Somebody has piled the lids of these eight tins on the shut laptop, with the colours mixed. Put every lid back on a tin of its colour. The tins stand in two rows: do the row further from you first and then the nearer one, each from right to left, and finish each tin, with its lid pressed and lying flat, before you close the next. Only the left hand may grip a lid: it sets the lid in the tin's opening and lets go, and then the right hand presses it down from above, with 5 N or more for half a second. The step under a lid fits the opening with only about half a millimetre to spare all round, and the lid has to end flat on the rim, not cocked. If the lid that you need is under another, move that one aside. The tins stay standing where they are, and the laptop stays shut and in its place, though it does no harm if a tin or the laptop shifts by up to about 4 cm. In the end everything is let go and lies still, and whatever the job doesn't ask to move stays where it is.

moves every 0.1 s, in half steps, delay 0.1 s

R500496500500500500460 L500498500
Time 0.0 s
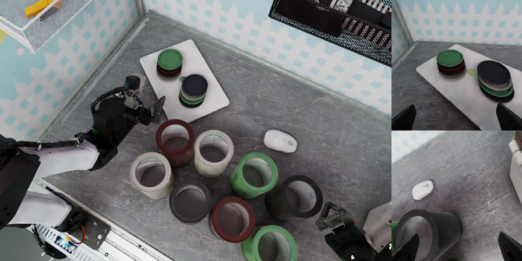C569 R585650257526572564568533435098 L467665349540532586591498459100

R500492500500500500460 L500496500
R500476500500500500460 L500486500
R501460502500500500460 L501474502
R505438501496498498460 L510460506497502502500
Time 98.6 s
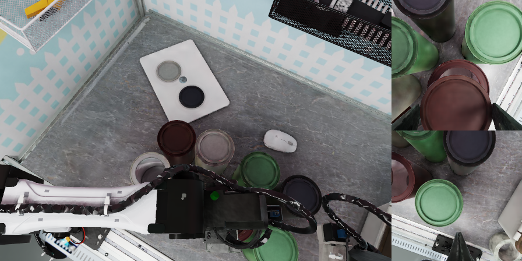C569 R555637234505595532599499488000 L521647258541591500498500400087

L504514502
L504514502
L504512502
L503512501
L503510501
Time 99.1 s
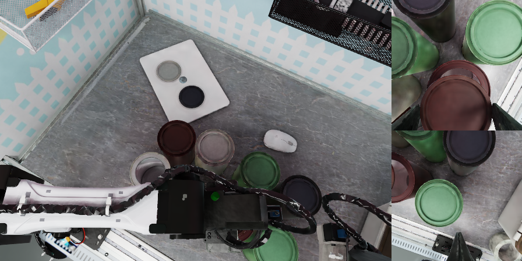C569 R555637234505595532599499488000 L521648258541591500499501400087

L501506502
hold
hold
hold
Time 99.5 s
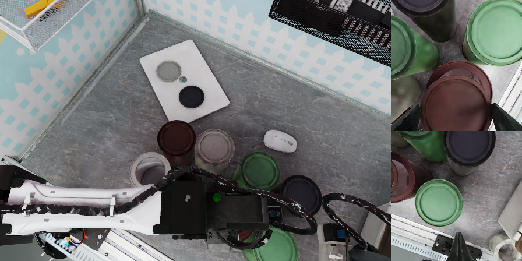C569 R555637234505595532599499488000 L521649258540592501499501400087

L502502499
L503504498
L509512495
L514520492
L511526491
L510526494
L507522496
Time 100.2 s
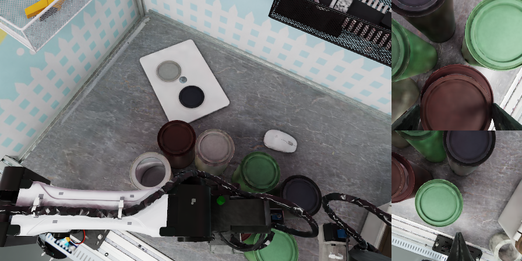C569 R555637234505595532599499488000 L523653257539592501498501400087

L508516498
L506512499
L502512499
L499512498
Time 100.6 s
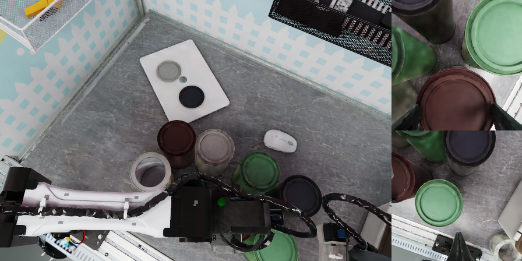C569 R555637234505595532599499488000 L524654257541591501499501400087

L497512499
L497512499
L498512501
L498512501
L498512501
L498512501
L498512501
L500510500
L500508500499500503500
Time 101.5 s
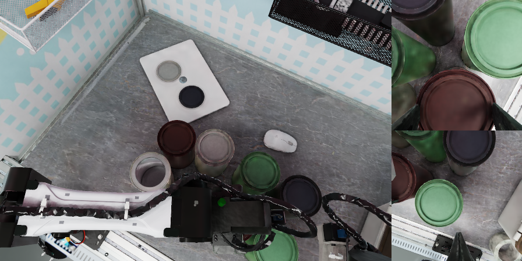C569 R555637234505595532599499488000 L525654257542591500499501400087

L500506500499500503514
L498502501500500500512
L496502500501500502508
L494502501
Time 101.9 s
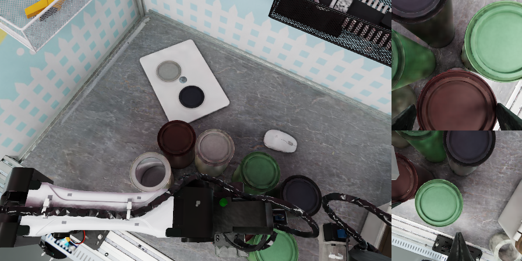C569 R555637234505595532599499488000 L526654257543590500499501400099

L491490501
L489480502
L485460502
L482440501
L480430514499498498500
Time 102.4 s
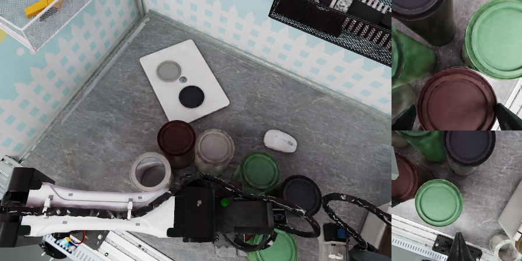C569 R555637234505595532599499488000 L525653257540591501499501400099

L480428525499494494500
R497500502498498501500 L472444555500486496500
R493502504 L468452581499480494500
R473504518498488501500 L465450615500472488500
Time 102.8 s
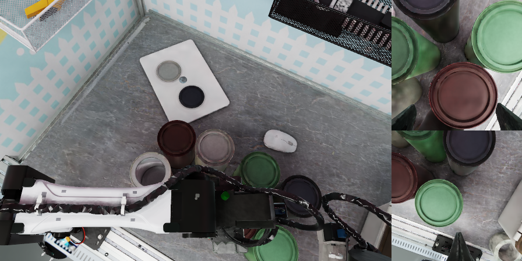C569 R555637234505595532599499488000 L523650261538593502503501400099

R457506530498482501500 L461448631500468484500
R429512553496470500500 L454450640500466484500
R413514569496466500500 L457454641502466483500
R401514580496462500500 L463458639503468485500
